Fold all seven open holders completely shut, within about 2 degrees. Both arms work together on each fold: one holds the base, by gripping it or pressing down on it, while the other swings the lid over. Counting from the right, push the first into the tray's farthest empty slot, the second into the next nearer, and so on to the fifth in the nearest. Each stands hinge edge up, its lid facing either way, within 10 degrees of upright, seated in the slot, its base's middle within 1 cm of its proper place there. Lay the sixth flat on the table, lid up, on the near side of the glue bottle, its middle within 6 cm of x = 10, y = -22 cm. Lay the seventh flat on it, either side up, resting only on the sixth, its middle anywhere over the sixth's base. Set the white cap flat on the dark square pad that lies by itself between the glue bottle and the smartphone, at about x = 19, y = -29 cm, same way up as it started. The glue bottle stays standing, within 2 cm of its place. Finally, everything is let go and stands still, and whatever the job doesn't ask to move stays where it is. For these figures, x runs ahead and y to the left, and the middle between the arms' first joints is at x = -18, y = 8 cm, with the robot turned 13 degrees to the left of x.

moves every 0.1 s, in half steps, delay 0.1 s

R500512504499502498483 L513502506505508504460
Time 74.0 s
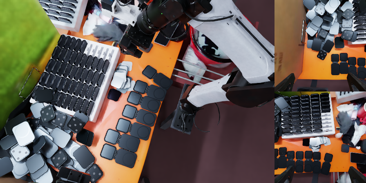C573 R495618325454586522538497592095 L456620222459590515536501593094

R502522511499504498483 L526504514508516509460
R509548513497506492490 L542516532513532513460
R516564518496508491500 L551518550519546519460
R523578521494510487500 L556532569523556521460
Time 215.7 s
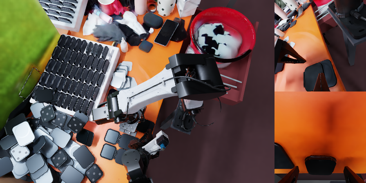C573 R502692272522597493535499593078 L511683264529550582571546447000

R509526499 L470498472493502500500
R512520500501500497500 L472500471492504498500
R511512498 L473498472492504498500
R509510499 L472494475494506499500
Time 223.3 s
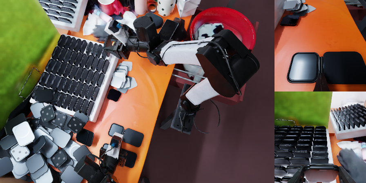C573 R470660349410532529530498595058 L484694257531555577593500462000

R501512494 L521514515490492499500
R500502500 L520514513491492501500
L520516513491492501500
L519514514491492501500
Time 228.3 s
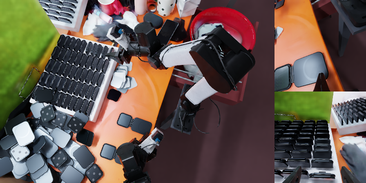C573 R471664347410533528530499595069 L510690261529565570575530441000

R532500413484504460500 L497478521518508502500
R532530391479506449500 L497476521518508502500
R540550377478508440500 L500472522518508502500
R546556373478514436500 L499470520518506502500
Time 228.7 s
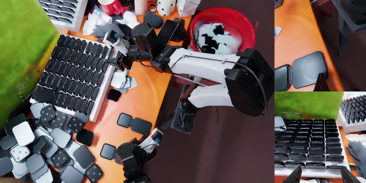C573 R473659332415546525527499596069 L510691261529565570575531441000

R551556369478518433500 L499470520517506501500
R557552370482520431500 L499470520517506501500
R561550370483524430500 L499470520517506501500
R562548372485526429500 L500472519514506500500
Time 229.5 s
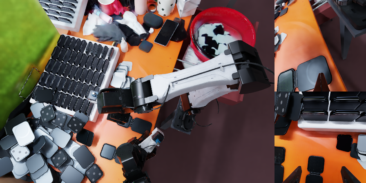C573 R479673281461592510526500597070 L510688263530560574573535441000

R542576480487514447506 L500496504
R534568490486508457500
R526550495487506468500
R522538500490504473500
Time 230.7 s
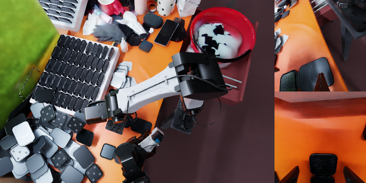C573 R484691276495600503534499594077 L510687264531559575573536441000

R515498505500498493500
R512498504
R508498502
R503500501
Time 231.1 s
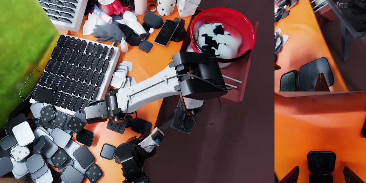C573 R486691277498600503533498594077 L510687264531559575573536441000

hold
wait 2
R490512499500500504500 L501506497
R480526499501500509500 L501512494498496501500
R484534501500500507500 L501514494
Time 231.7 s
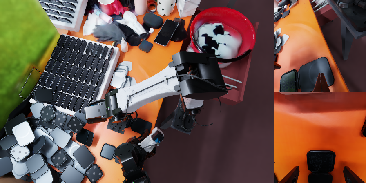C573 R486691277498600503533498595077 L509687264530559575573536442000

R497538502501502502500 L502516492
R507532503 L507518488
R512526504501502497500 L509518487
R512518504 L509518487
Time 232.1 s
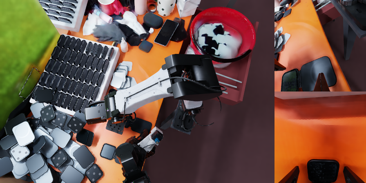C573 R484695276496600503533499595077 L508688264528559576573537443000

R511514502 L509520487
R509512503 L509520487
R508512502 L509518487
R508512502501500497492 L507516486
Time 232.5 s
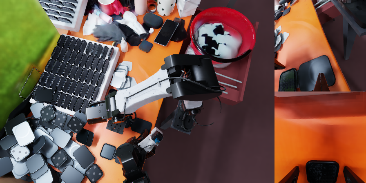C573 R485696277496600503533499594077 L509690264528559575574537443000

R510512501501500497492 L507516486
R508510502501500497479 L509516485
R506506501502500499483 L508518483
R504504500500500500483 L508518483
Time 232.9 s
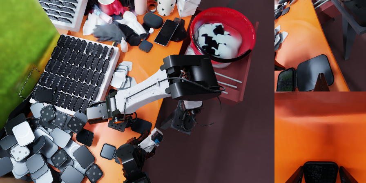C573 R485697277497600503533498594060 L509690263528559575573537443000

R503504498500500500489 L507522481
R496500498500502504489 L508522478
R489496498504502509490 L508522478
R480492499508504523490 L509522477
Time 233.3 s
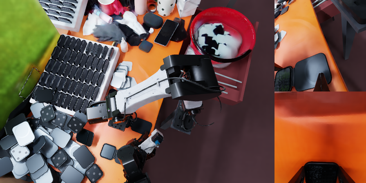C573 R485697277497600503533498594056 L509692263528559576573538444000

R471486502512506537490 L510526475495502496500
R468476502516506551490 L509528473492502495500
R465470501519508559490 L509528470492502495500
R468464502521510565490 L509528470490502495500
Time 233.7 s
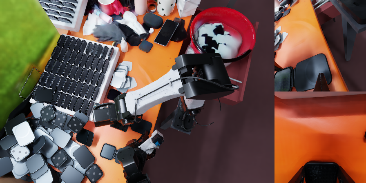C573 R485695277483598509533498594056 L509692263528557578573540444000

R472460501521510570490 L509530470488502496500
R478458500520510568490 L509530470488502496500
R483458499517510567490 L510530472488500496500
R489464498515510560490 L510530472487500494500
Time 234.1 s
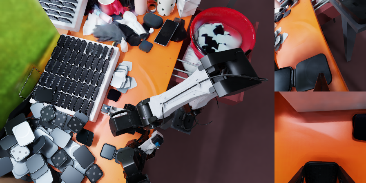C573 R485692277455587519534497594056 L509692263528556578573541444000

R496468498513508553490 L509528470487500494500
R501478497511506538490 L509528473485500495500
R506486498507504529490 L509528473485500495500
R509494499504504517490 L508526476487500494500
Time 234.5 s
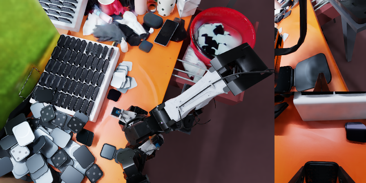C573 R486689277437573526534496594056 L509692262528555578572541445000

R512500500503502508490 L508524478487500494500
R510504501500502500531 L508524478487500494500
R510506501499500498531 L507524481488500496500
R506504501498500494520 L507524481488498496500
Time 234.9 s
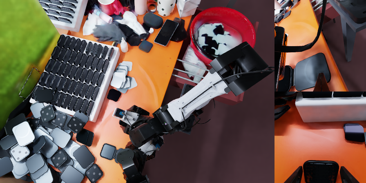C573 R488690277434570528534496594075 L509692262529555578572541444000

R494496499496500493500 L507522481488498496500
R483494499492500484500 L506520484488498496500
R471490500486500475500 L505520485489498498500
R461484499482500464500 L505520485488498496500
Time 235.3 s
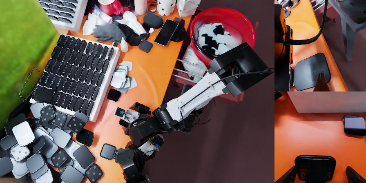C573 R489693278441576527534494594086 L509692262529555578572541444000

R463486498478496455500 L505520485488498496500
R469490496478494448500 L505520485488500496500
R478496495478492443500 L506522484488498496500
R487496494478492448500 L507522481488498496500
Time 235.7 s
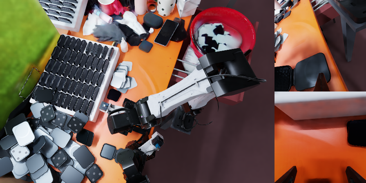C573 R482691280460589520537496593086 L509692262529555578572541444000

R492494495480494451500 L507522481488498496500
R498492494483494463500 L505520485488498496500
R498490494487494473500 L505520485489498498500
R503488493492494484500 L505520485488498496500
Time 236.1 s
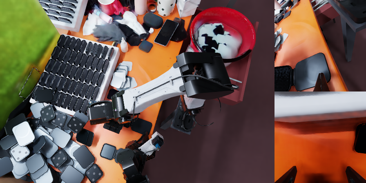C573 R479692280481598510535497594086 L509692262529555578572541444000

R500486496496496491500 L506522484488498496500
R496484498498498497460 L505520485488500496500
R492484498500498500460 L506522484488498496500
R488484500499498503469 L506522484488498496500
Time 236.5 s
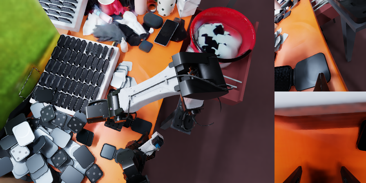C573 R481692279488599507534497594057 L509692262529555578572541444000

R488484500500498504489 L507522481488498496500
R491488501501500502494 L506520484488498496500
R496492500 L505520485488498496500
R493492500 L505520485488498496500
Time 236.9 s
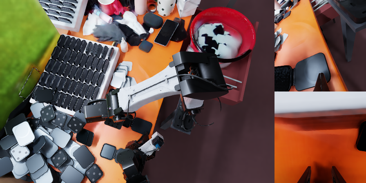C573 R480691279487599507533498594037 L509692262529555578572541444000

R496496500 L506522484488498496500
L505522482488498496500
L506522484488498496500
L505520485488498496500
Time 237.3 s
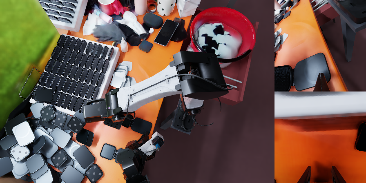C573 R479690279487599507533497594037 L509692262529555578572541444000

L505520485488498496500
L505522485488498496500
L505522482488498496500
L505522482488498496500
R501502502 L506522484488498496500
R503502501499504503500 L505520485488498496500
R509504499 L505520485488498496500
R513506499 L505520485488498496500
R521504499500504500500 L506522484488498496500
R521498496499502498500 L505522482488498496500
R527492494 L505522482488498496500
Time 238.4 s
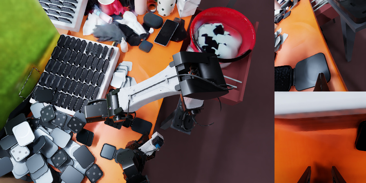C573 R480691279487599508535497594037 L509692262529555578572541444000

R532488491500502496500 L506522484488498496500
R538484489497502492500 L505520485488498496500
R545484488497500488500 L505520485488498496500
R552484485495500484500 L505520485488498496500
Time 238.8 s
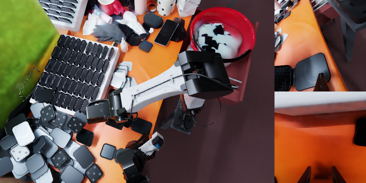C573 R482689278487599508535497594037 L509692262529555578572541444000

R560482483493500481500 L505522482488498496500
R567484478490500473500 L505522482488498496500
R573486477487500468500 L505522482488498496500
R581492474486500464500 L505520485488498496500
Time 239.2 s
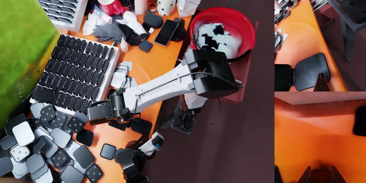C573 R486687277491599506535498594037 L509692262529555578572541444000

R588496470485500462500 L505520485488498496500
R586506471485500462500 L505520485488498496500
R579512471485502462500 L505522482488498496500
R564524470484502468500 L505522482488498496500
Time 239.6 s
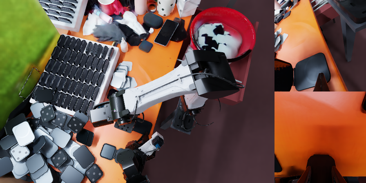C573 R495686273506600500534498594037 L509692262529555578572541444000

R558536472485502469500 L505522482488498496500
R547542477486502475500 L505520485488498496500
R539542482491502482500 L505518485489498498500
R527540487492500488500 L506514487489498498500
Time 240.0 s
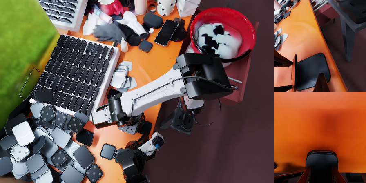C573 R501690271517598496535498594037 L509692262529555578572541444000

R521536489495500492500 L508510490489498498500
R521530491495500492500 L511506491489498498500
R522526493496500491500 L513502494491498497500
R525522494496500491500 L511496498494498499500
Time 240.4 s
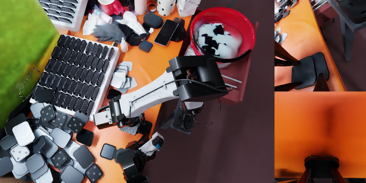C573 R502694271519598495535498594037 L510692261529556578572540444000

R525520494496500491500 L508490502499500498500
R525520494496500491500 L507484507502500499500
R527520494496500491500 L507480510506502501500
R526516495498500489500 L504474514508502502500
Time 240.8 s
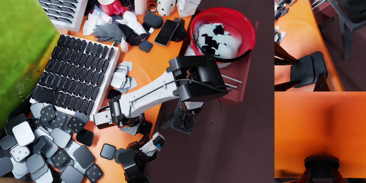C573 R502694271519598495535498594037 L510692260528558576573539443000

R526512495498500489500 L504470517511502502500
R526500495498500489500 L504462521515502505500
R526488495498500489500 L502458525518502505500
R524486496496500491540 L501450531523502506500
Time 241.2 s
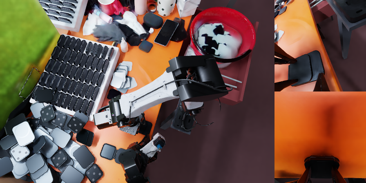C573 R502694271519598495535498594037 L511692259529560575573537442000

R522482498496500491540 L498440537526502507500
R515484497496500493524 L497432543532502508500
R509488496495500496500 L494428547533502510500
R511490495 L493430548533502510500
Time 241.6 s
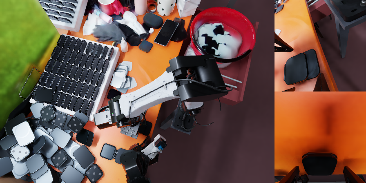C573 R503693271522598496535496594078 L512693257529561574573536442000

R510490493 L491430549533502510500
R511492495 L491432549534502509500
R511492495 L492432550534502509500
R510492493 L492432550534502509500
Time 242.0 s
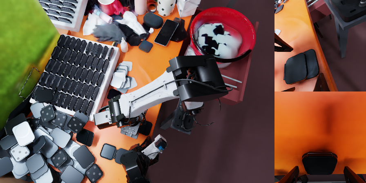C573 R504693271522597495534497594078 L512693257529561573573536441000

R507494496 L490430551534502509500
R506496498 L489432550533502510500
L489440545530502509500
L491452537523502506500
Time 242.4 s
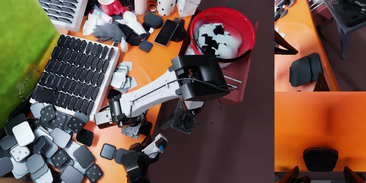C573 R504692270523597494534498594078 L512689260528557577572540443000

L494468523517502504500
L497480514511502502500
L500488507508502502500
L499494503
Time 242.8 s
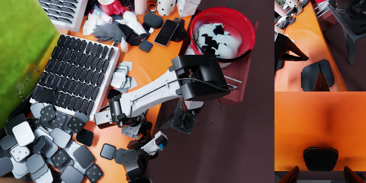C573 R505691270523597493534498594078 L511685263527552581571546446000

hold
L501504497
L501506497
L501506497
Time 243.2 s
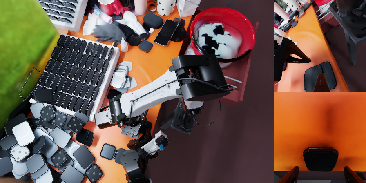C573 R505691270523597493534498594078 L511683264528550582570548447000

L500506496
L500506496
L501506497
L502506496
L501506497
L501504497
L501504497
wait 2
R492510498499500503500 L511498495494496499500
R486522497499500506500 L521492491490494499500
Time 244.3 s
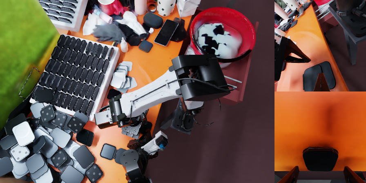C573 R505691270523597493534498594078 L511684264528550582570547447000

R489528498 L526494488484490498500
R494532499500500500500 L524504485479488497500
R500526500 L515518483475484495500
R503522501 L511522484475484495500
